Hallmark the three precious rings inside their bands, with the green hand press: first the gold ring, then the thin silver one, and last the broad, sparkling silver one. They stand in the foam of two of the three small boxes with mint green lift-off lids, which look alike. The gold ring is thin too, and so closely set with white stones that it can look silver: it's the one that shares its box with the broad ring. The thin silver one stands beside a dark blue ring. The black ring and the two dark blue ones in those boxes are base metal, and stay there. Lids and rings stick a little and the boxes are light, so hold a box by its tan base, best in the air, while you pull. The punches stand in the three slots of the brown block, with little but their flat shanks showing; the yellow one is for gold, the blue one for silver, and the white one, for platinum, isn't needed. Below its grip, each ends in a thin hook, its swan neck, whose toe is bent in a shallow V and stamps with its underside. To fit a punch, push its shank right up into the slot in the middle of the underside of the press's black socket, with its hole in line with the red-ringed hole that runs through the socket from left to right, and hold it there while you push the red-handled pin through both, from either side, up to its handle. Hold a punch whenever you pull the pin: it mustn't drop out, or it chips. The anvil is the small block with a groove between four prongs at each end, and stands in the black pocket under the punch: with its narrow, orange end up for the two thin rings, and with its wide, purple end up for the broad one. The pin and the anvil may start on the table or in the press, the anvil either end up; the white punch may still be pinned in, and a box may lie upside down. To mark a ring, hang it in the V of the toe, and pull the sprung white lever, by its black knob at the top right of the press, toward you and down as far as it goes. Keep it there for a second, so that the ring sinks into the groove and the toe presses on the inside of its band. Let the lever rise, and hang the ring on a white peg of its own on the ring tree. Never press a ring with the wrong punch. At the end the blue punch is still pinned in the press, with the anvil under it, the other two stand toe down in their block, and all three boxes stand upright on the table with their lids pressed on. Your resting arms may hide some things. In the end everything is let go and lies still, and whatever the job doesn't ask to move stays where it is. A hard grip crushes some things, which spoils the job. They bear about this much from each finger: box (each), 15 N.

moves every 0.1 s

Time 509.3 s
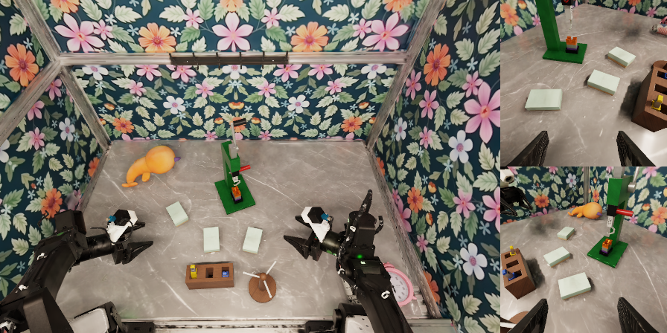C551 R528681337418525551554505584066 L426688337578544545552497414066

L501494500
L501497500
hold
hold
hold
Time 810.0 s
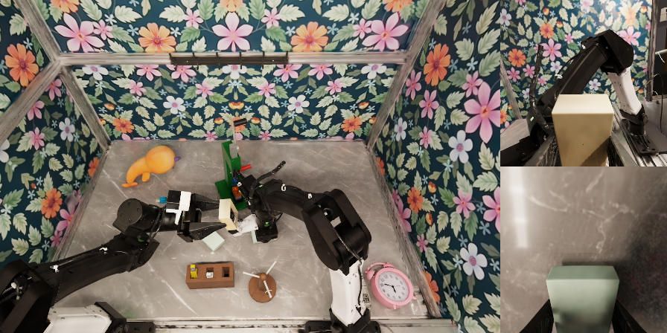C551 R511720351498600503485497599052 L485644327598482495497511401046

R504507496498499496500
R504506497498499497500
R503503498
R502501498
R502500498
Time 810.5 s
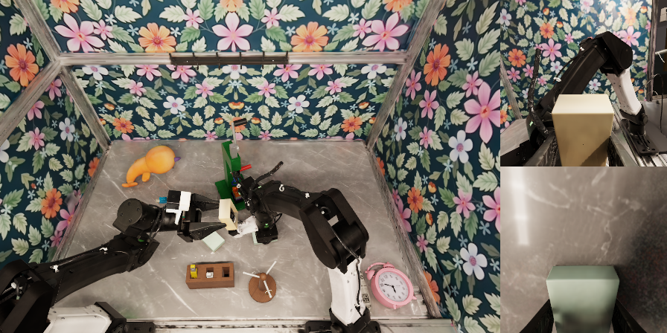C551 R512722351501600502485498599052 L485644327598482495497511401046

R501500498
hold
hold
hold
hold
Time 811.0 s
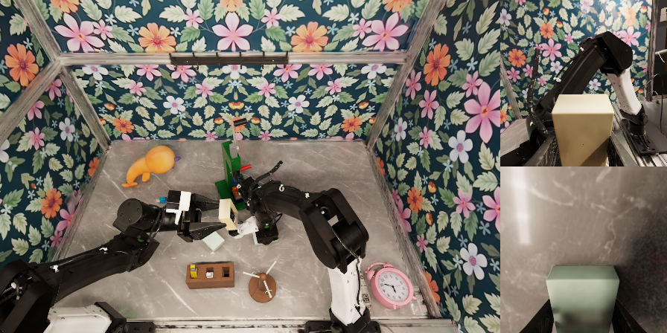C551 R512722350502600501485499599052 L485644327598482495497511401046

R500500500500500500517
R500500500500500500517
R500500500500500500510
hold
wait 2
R500488499
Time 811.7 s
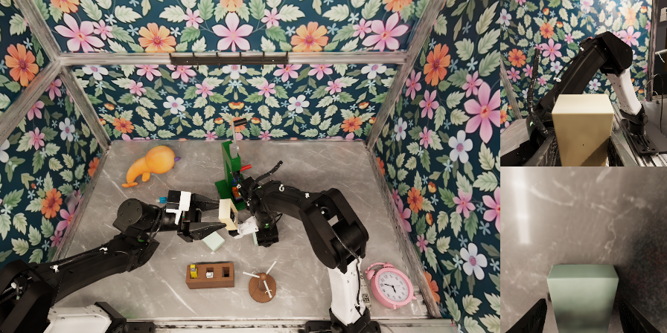C551 R512722350502600501485499599068 L485644327598482495497511401046

R499476498499501500500
R493463495498506506500
R486452495497512512500
R484448490496520521500
R484446485494526526500
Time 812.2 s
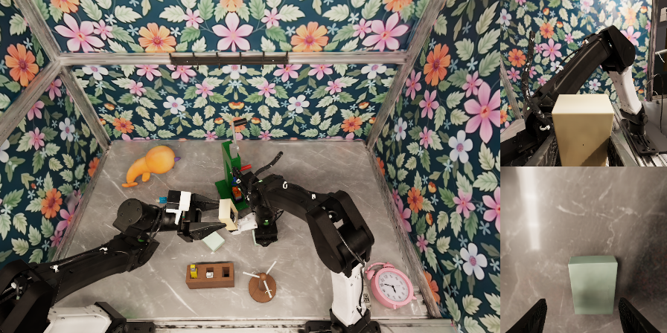C551 R510712347494600496493504600068 L485644327598482495497511401046

R485448483492531530500
R488452480488534532500
R487456480485534533500
R483455483485534534500
R481452486485533535500
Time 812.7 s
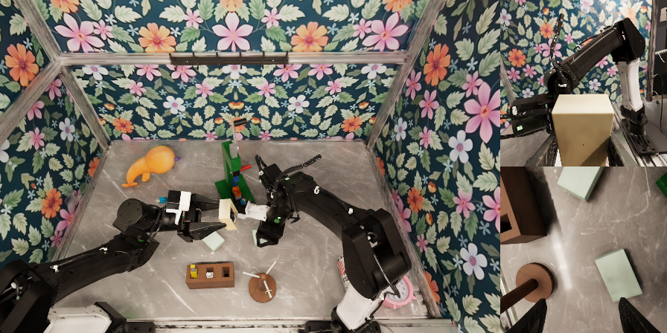C551 R509699340464593491526519594068 L485644327598482495497511401046

R481449489484532536500
R482446492483531536500
R483444494482530537500
R485441494480528537500
R487439494479526537500
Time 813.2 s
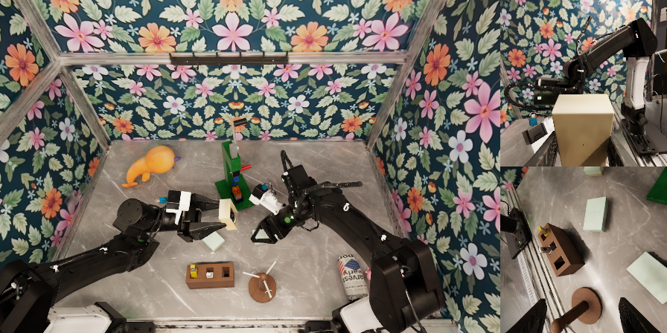C551 R505684335428569495549556567068 L485644327598482495497511401046

R489436495478523537500
R491434494478521537500
R493433493478517535500
R495433491478514534500
R495434491480509530500
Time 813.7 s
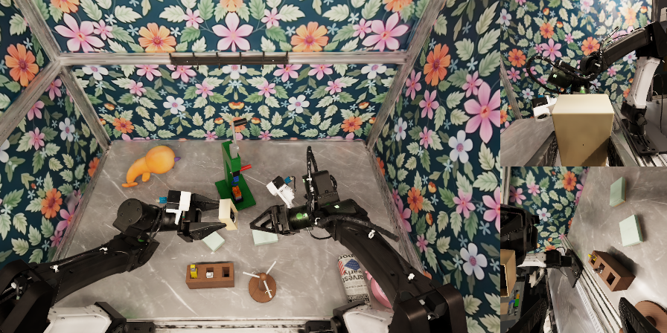C551 R504666332408538503537587531068 L485644327598482495497511401046

R495437489481506527500
R494441491485503523500
R495446492489502520500
R493455494494501516500
R491463495498501512500
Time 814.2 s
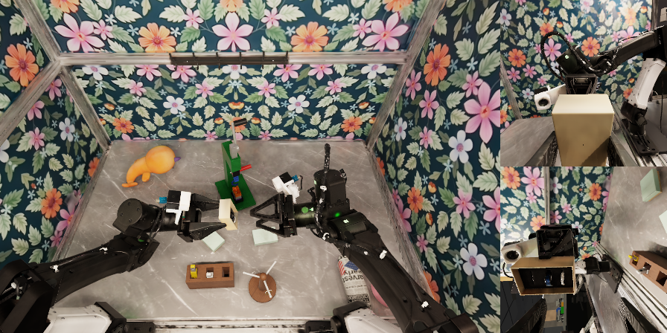C551 R502652330402519504519598508068 L485644327598482495497511401046

R486474493501499509500
R482481492503498506500
R488485496505499505500
R494485500507501504500
R500486504507502504500
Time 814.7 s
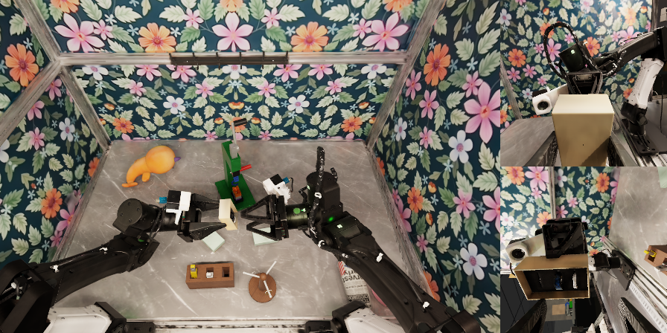C551 R497650327401516500516599504068 L485644327598482495497511401046

R501488504507502504500
R501488503507502504500
R501488503507501503500
R501488502507501503500
R501489501506501503500
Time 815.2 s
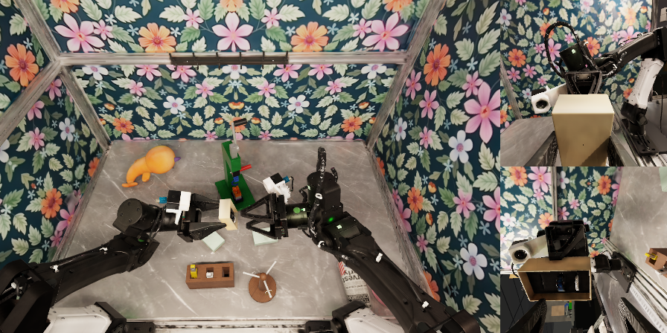C551 R497649327401514501514599506068 L485644327598482495497511401046

R500490500505500502500
R501493499503500501500
R500497500
hold
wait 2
R498499500500500500495
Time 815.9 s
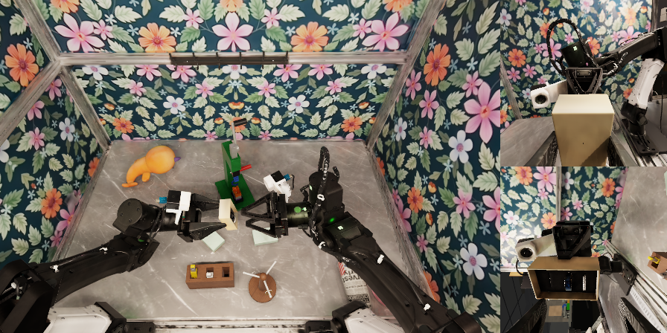C551 R497648327401513501513599509068 L485644327598482495497511401046

R495500500500500500495
R494500500500501499490
R492501500500501499490
R491501501499501499490
R491501502499501499490
